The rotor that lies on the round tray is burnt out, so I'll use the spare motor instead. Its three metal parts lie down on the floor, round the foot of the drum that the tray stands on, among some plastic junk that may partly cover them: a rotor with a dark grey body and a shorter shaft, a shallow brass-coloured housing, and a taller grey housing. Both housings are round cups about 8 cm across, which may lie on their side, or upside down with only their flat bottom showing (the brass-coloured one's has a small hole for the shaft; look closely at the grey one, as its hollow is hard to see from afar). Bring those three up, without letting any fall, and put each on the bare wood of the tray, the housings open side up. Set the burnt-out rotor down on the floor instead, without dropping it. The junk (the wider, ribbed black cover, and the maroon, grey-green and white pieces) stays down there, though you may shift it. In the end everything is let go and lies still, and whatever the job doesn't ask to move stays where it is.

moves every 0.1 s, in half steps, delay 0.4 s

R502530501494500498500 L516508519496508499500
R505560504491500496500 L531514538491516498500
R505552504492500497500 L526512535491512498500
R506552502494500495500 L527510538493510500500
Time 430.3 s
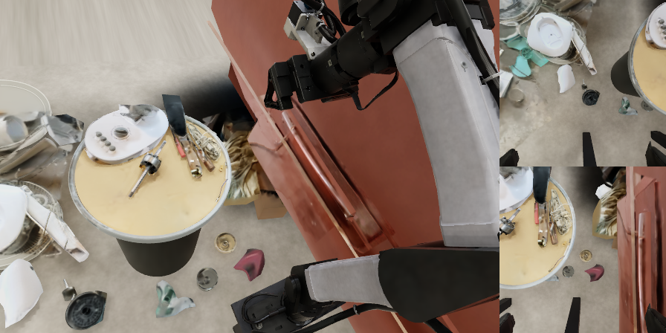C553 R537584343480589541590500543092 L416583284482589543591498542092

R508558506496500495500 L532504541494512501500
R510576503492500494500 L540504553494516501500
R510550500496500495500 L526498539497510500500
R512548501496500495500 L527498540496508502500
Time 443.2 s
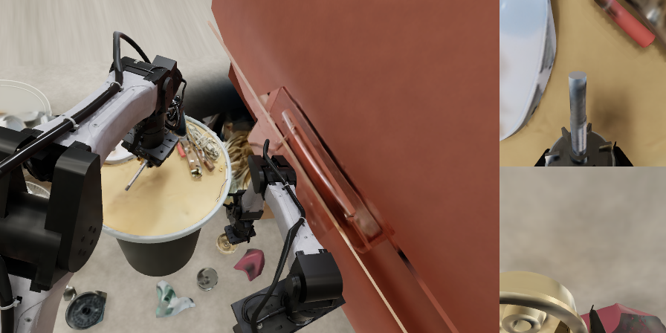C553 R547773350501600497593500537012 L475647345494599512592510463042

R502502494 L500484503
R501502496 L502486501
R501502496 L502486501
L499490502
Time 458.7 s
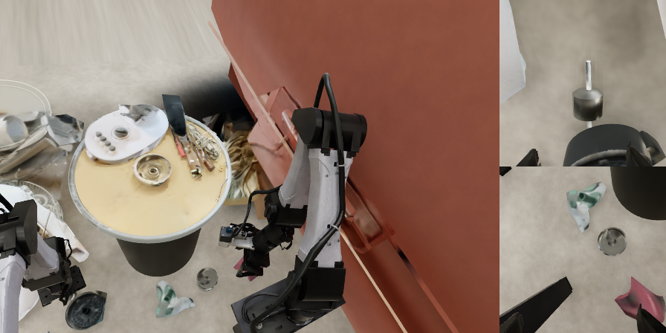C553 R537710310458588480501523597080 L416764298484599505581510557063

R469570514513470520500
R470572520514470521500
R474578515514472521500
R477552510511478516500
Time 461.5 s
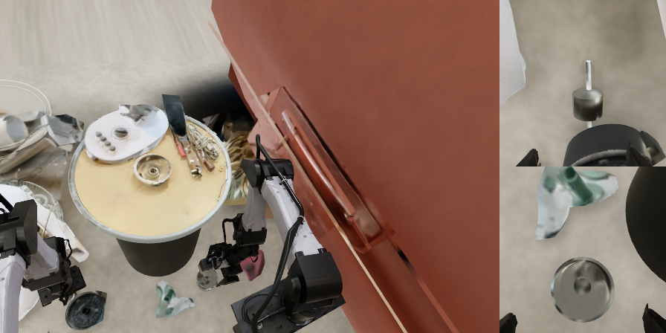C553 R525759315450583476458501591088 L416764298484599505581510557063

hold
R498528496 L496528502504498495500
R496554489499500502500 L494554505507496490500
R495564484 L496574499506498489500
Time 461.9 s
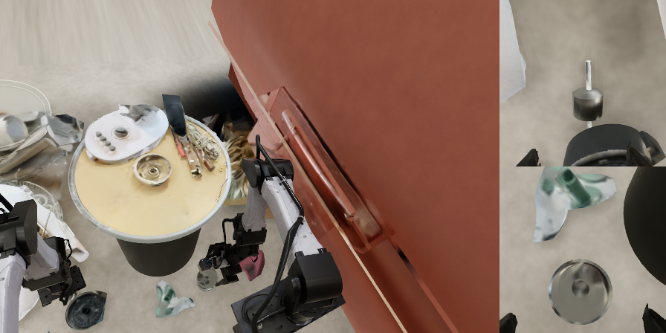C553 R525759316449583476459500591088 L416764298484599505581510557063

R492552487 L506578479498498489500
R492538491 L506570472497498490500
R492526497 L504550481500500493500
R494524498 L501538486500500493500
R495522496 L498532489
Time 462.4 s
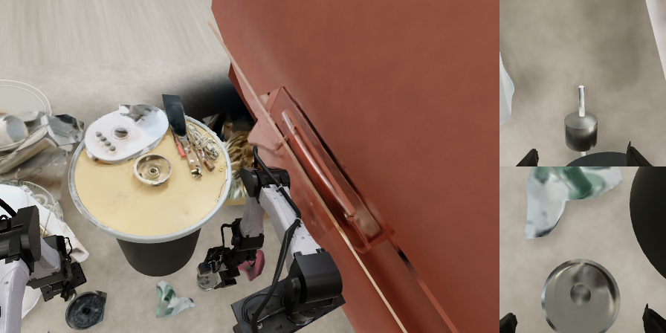C553 R524767314448582477459500591088 L415770302484598509581508558063

R496520492 L500530487
R497518490 L503530482
R498514493 L506528479499498494500
R496514495 L505526476499498494500
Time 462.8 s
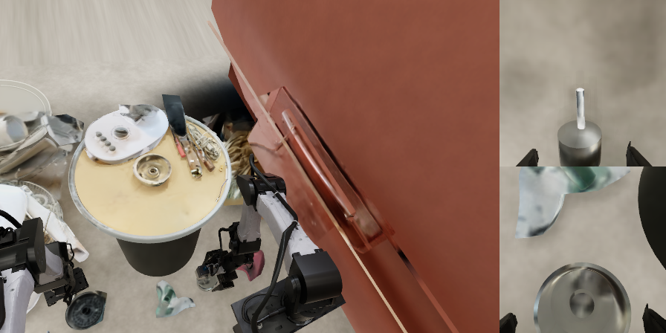C553 R523773314448582477459499591088 L415777301486599508581507558063

R496514495 L504526478499498494500
R496514495 L503526480498498493500
R498508493 L504522481498498493500
R498502493 L504516481
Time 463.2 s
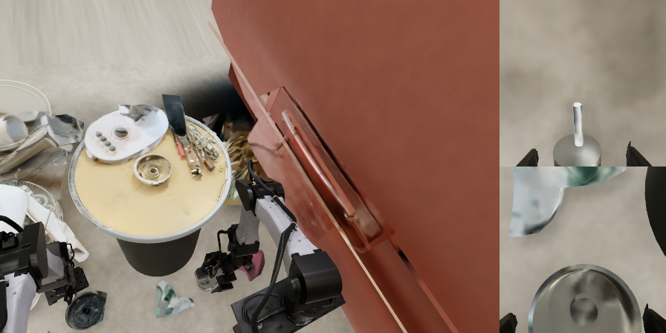C553 R523776314448582477459500591088 L414780302485599509581507558063

R499502494 L504514481
R499500492 L504514481
R500502493 L504514481
R500500493 L504514481
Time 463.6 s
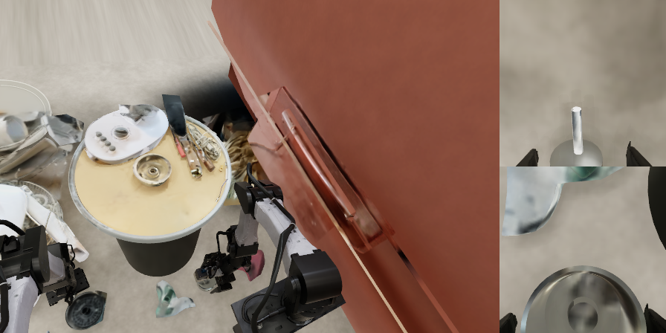C553 R523778314448582477459499591088 L414782302486599508581507558063

R499500494 L504512481
R500502497 L504506488
hold
hold
hold
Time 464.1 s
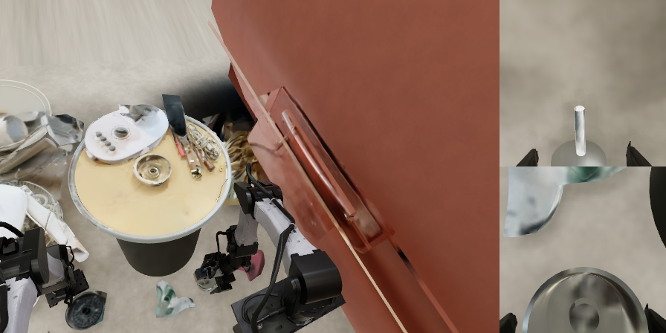C553 R523778313448582476459500591088 L415783300487599508581506558063

hold
hold
R501502498500498500460 L497498500502500501460
R501502498500498500460 L497498500500500500460
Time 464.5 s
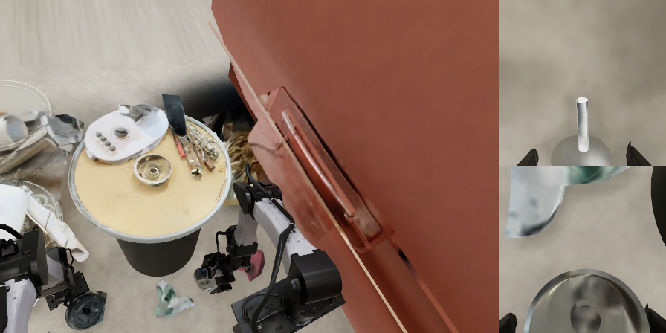C553 R523778313448582476459501591088 L415784299488599508581505558063

R499488512503498500460 L488496503499500502460
R498472526504500501460 L476492512500500500463
R500460523504500501460 L466470522502500501463
R502448521 L460450527503500502463
R502436531508500503490 L467420528
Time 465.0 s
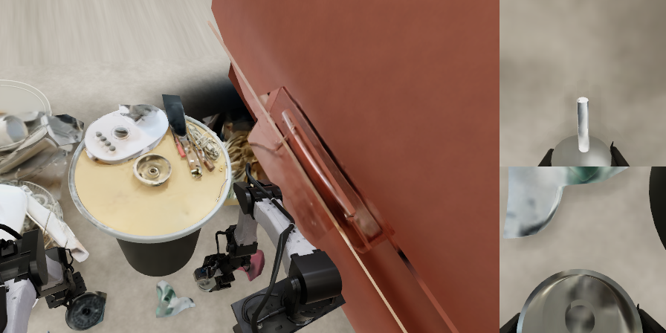C553 R522778313448582476459501591076 L415784299489599508581505558038

R502426537509498502490 L470394543505500506490
R499444544510500503490 L467408560511502508490
R498466549512500504490 L461434571514502511490
R498482546514500505490 L467458560513502510490
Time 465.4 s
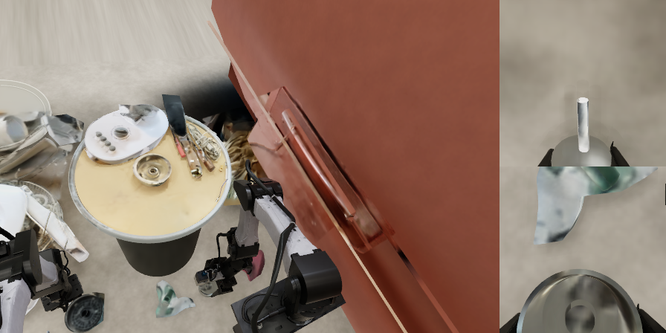C553 R524774308450582472458506591076 L414782295492600504581504558038

R497484540512500504490 L480470540508500506490
R497484538510500503490 L482474534508500506490
R497484538510500503490 L481474536508500506490
R497486538510500503490 L481476538508500506490
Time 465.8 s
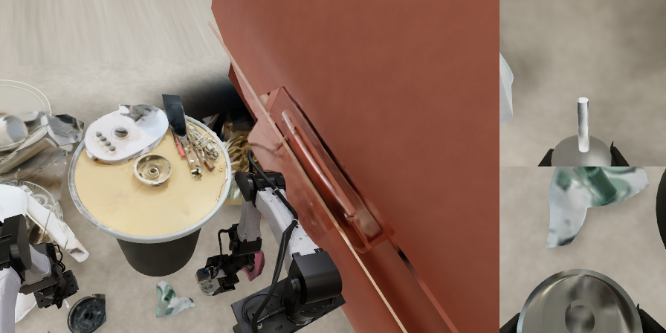C553 R524768308450582471458506591076 L413774296492600504581505558038

R496490529508500503490 L481478536508500506490
R498494513 L485484526505500504490
L494494511
R502500494
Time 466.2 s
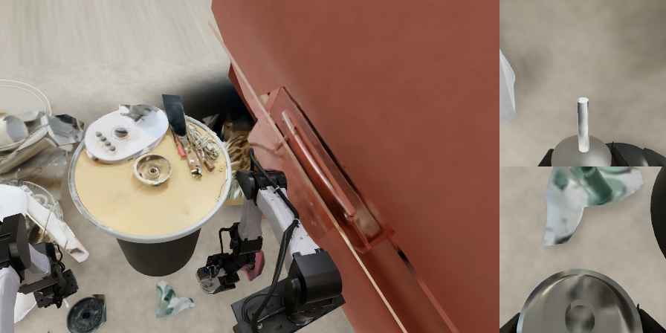C553 R524767311449582473458504591076 L412773297491600505581504558038

R501500496 L503504492
L503504492
L503504492
L502504494
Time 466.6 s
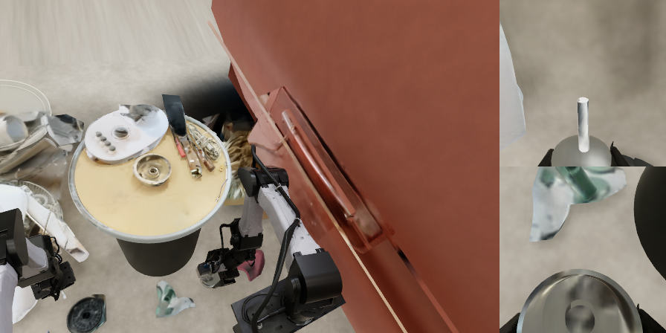C553 R524766314449582475458501591076 L410770302489599508581504558038

L501504496
L501504496
L501504498
L501504498
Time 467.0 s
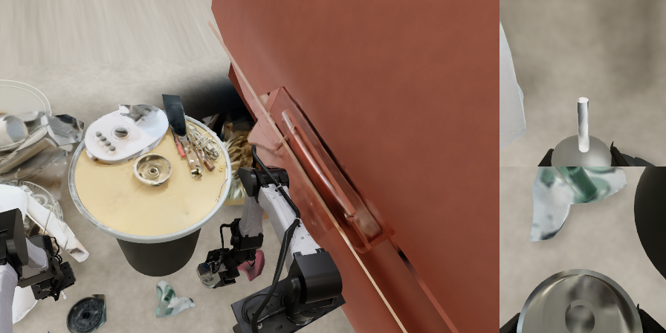C553 R524766314449582475458501591076 L410770302489599508581504558038

L501504498
L502504497
L502504497
L504504495
L502504494
L502504494
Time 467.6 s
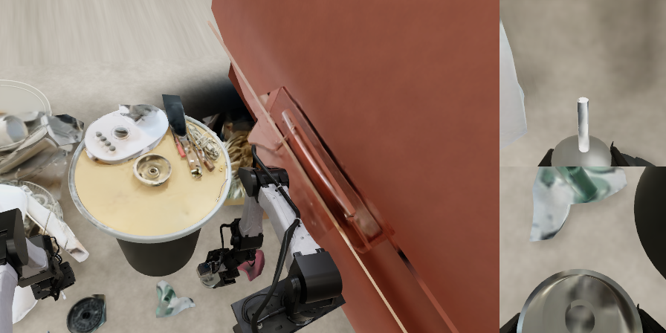C553 R524766314449582475458501591076 L410770302489599508581504558038

L502504494
R504472495497502498490 L504476501497502500490
R508442493495506496490 L508450506494502498490
R510402493492508494490 L509408514492504497490
R511380508495512494490 L500372543497504498490
R512370517496514492490 L492348567503506500490
R515368514496514492490 L487340573507506500490
R520370500494516491490 L496344559506504499490
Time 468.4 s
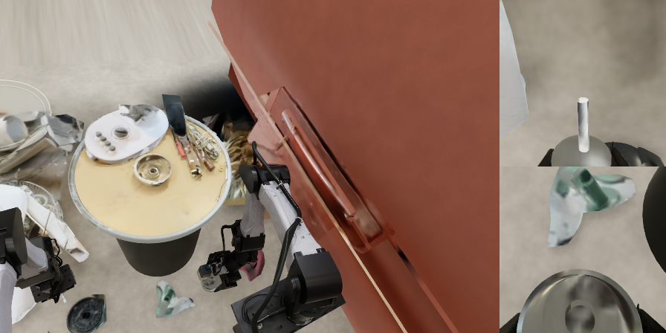C553 R525760309449581472458505591076 L412768298491600503581506558038

R522372494494516491490 L506354539501506498490
R527374488494518491490 L514360528500506497490
R527374488494518491490 L515358526501506496490
R528372486494520491490 L514354531504506498490
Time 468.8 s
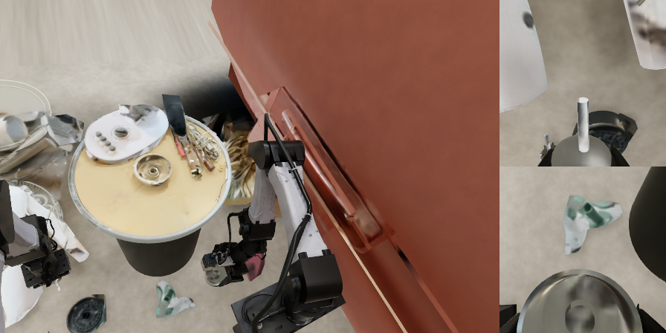C553 R526737310449581473464509593076 L411746304493600500583506556038

R527372488496520492490 L512350534507506498490
R523378490499522492490 L515350534508508499490
R518386493499522492490 L518352529508508499490
R510394497499524492490 L522356524507508498490
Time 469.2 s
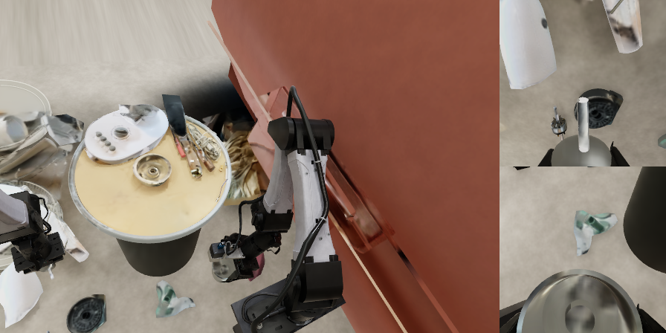C553 R530714307448581475473512595076 L413726307495600496584507553038

R504402505500526490490 L525356524507508498490
R498406513500528490490 L529358524508508499490
R491408516500528490490 L534358525511510498490
R482404521500530490490 L540356530514510501490
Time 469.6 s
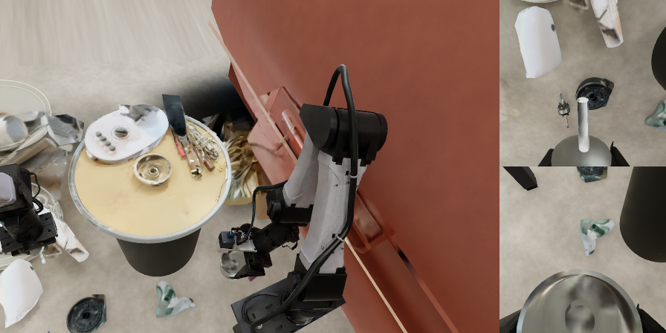C553 R532692305447582479483514598076 L414703310495600496586507551038

R477400520500532490490 L542356534514508501490
R470392527502536491490 L550358540516508502490
R462382544504540491490 L554360548518508503490
R446378562508544493490 L566366555520508503490
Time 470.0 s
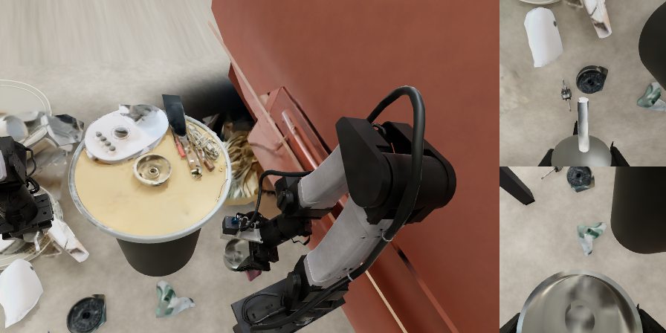C553 R531674305447584487496513599076 L418682311495600495588507548038

R435380569511548496490 L574370558522508504490
R424394571508550499490 L587382561522506504490
R417404573507554498490 L596390559522506504490
R419426574508552499490 L588414553520504503490
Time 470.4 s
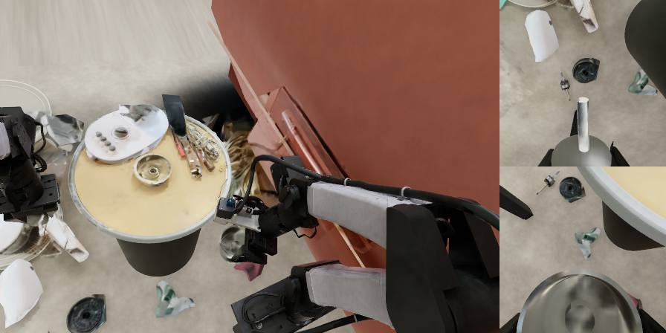C553 R526657307448585495510512599076 L426663314495600496590507542038

R422442577510550500490 L574430545519502504490
R430458570510548500490 L564442538518500503490
R451468556508538499490 L541452528515498504490
R454490555512534501490 L535480526513498502490
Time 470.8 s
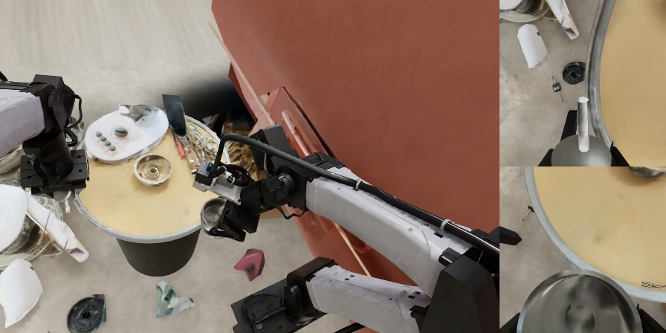C553 R513641314448585508526507596076 L441649322493600501593506536038

R450510557516532502490 L530506523512498501490
R450520550514528501490 L528518519509500502490
R476536532508522496490 L523534510
R493542522505518494490 L512550494
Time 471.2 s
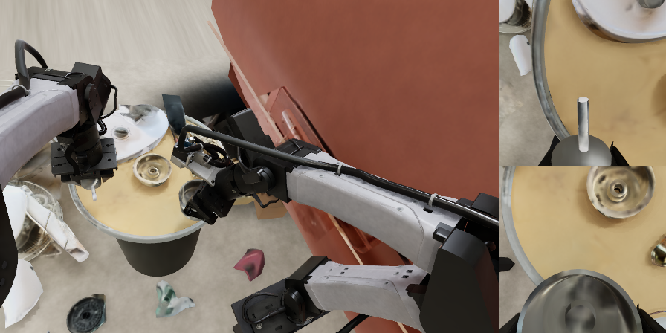C553 R502638321450585518542506591076 L451644326492599506594505534038

R502542517505512494490 L506556489494498501490
R500534513505510496490 L503552490493498502490
R499524512505508496490 L503544490
R499514512505506496490 L504532491
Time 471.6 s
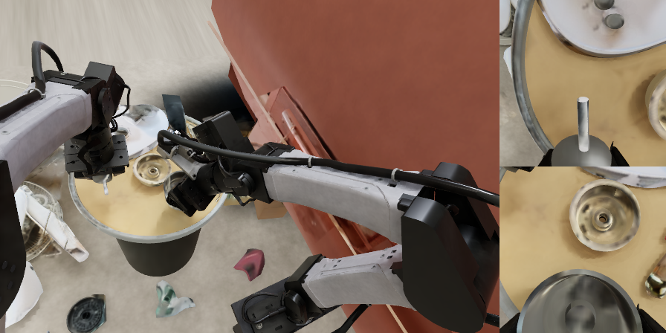C553 R495642327449582526550503587076 L455645331492599513594503534038

R499510512505506496490 L504530491
R499512512507504498490 L504530491
R499514512507504498490 L503534490
R500518510505504496490 L502536487
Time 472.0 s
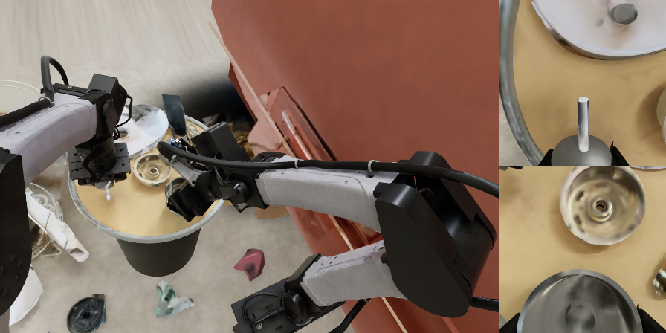C553 R495648327451583527552503585076 L455651330491599512594504534038

R500516510505504496490 L501536488
R499508512507504498490 L501530488
R499502512507504498490 L501524488
R499502512505504496490 L503520490
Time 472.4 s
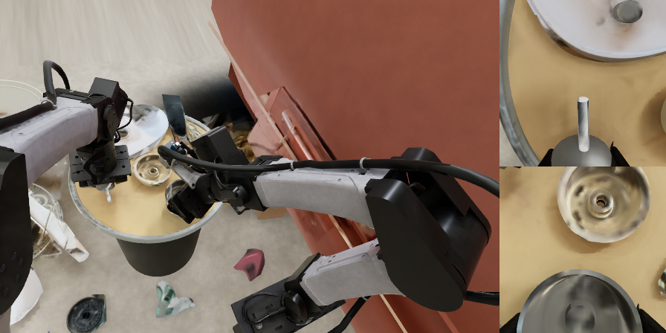C553 R495650327451583527552503585076 L455653330491599513594504534038

R499502512505504496490 L502518491
R499502512505504496490 L502518491
R499502512505504496490 L502516491
R500502510505504496490 L502510494
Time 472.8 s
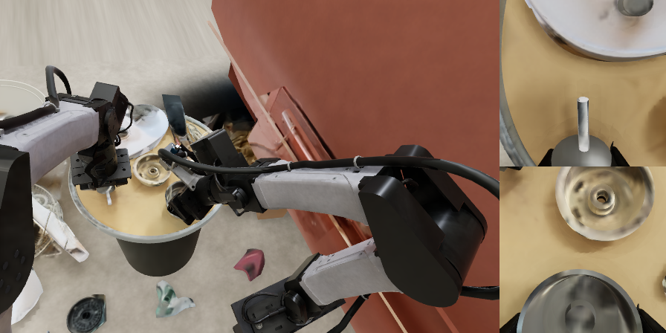C553 R495652327451583527552503585076 L455655330491599512594504534038

R501500508505504496490 L501504498
R502500507
R501500506
R501500506
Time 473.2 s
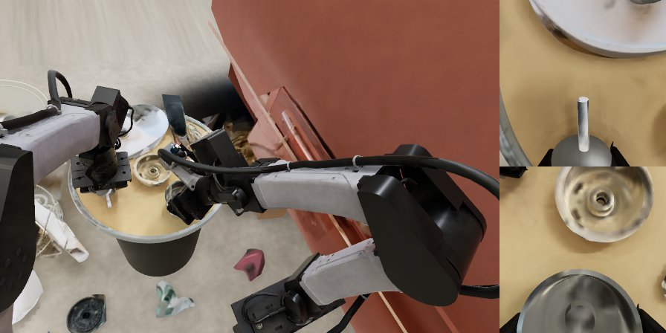C553 R495652327451582528552503585076 L455657329491599510594505534038

R502500504
R502500504
R502500504
R502500504
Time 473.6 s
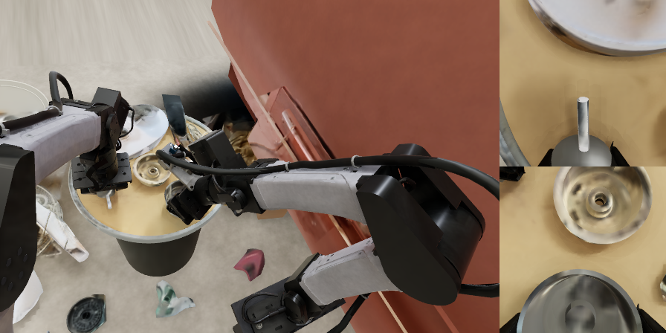C553 R495652327451582529553501585076 L455657329491599510594505534038

R502500504
R502500504
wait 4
R500500503500500500517 L502500501500500500524
R500500503500500500517 L502498501500500500524
R508472496500500500514 L503470500500500500521
R511440486 L505444496
R517396480501496508500 L507400498503500500512
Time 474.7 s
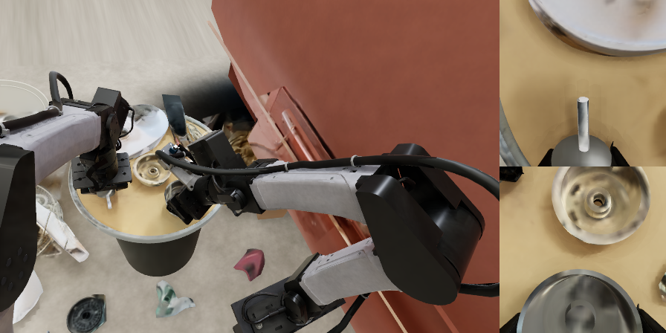C553 R495652328452582530553501585076 L455657329491599510594505534038

R516366485506496512500 L508364506508500499512
R516360485506496515500 L508342513514500498528
R518368483505494514500 L510338517520500497524
R508412486503492512500 L508384513517500498512
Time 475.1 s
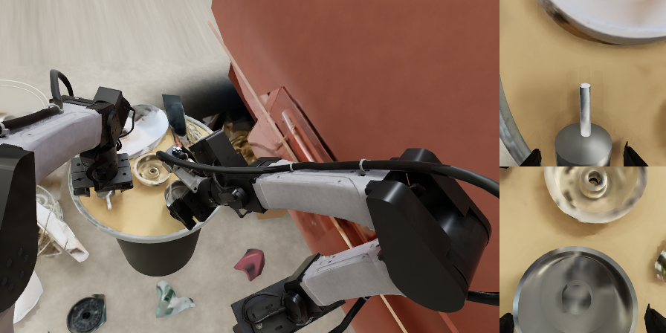C553 R499650326458586528555499584091 L455655327490599506594507534061

R496448492504492511500 L506432509514500498500
R491478488500490507500 L503464502508500499500
R492486487497490508500 L501472498
R491484488498490509500 L501472498
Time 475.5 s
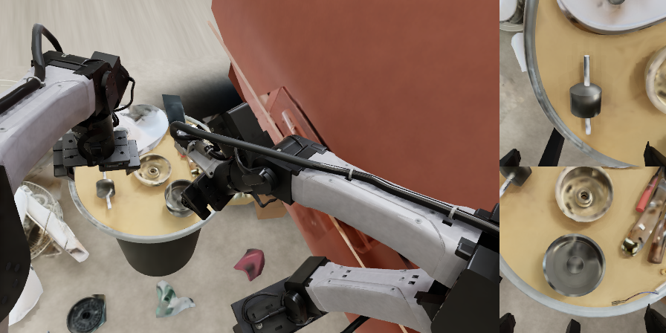C553 R505631324457585531557498582091 L456636327490599506594507534090

R491484488498492509500 L501472498
R491484488500492507500 L500472500506500499500
R493488492501496506500 L502474501506500499500
R495494496 L500482503
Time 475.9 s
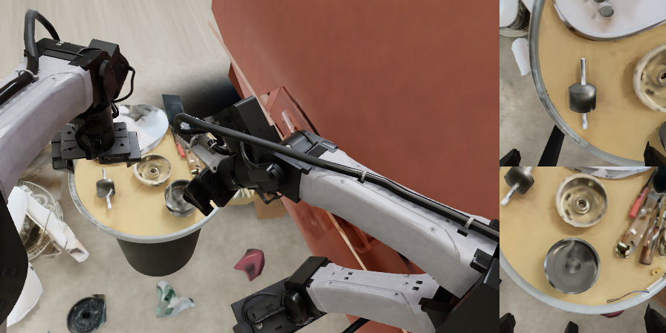C553 R505628324456584532556498583091 L457633328490599509594506534090

L502494501
hold
hold
hold
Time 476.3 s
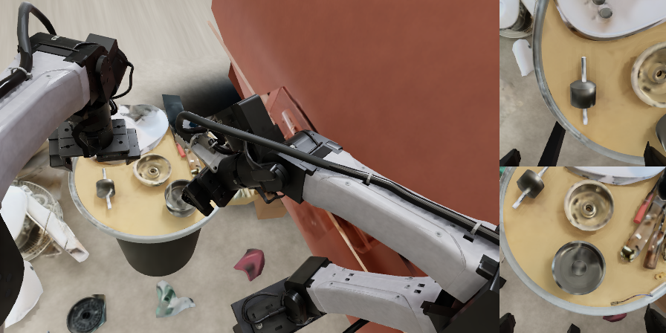C553 R504626323453583530554500584091 L457630328491599510594505534090

hold
hold
hold
hold
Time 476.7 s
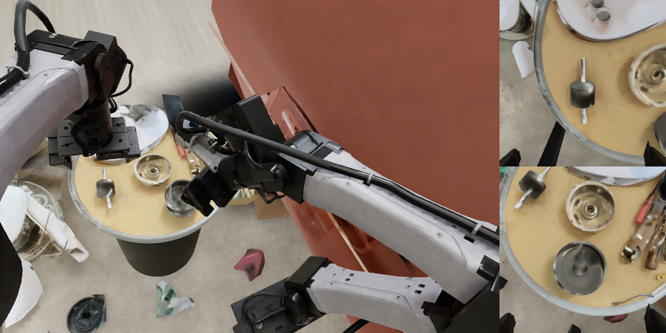C553 R504626323452583530554500584091 L457629328491599511594505534090

hold
hold
hold
hold
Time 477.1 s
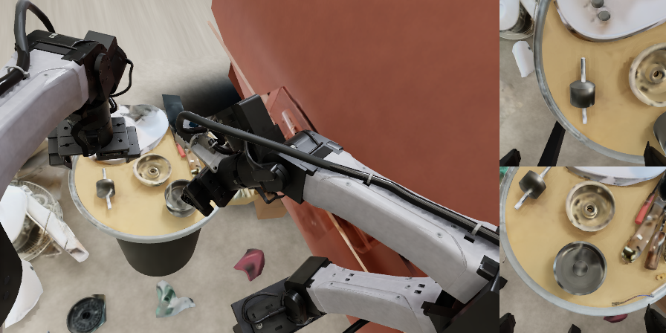C553 R504626323452583530554500584091 L457629328491599511594505534090

hold
hold
hold
hold
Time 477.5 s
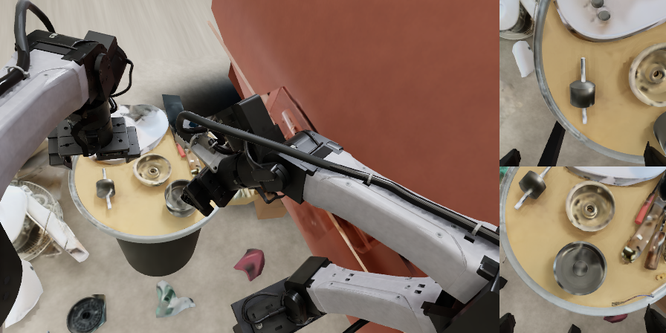C553 R504626323452583530554500584091 L457629328491599511594505534090

done
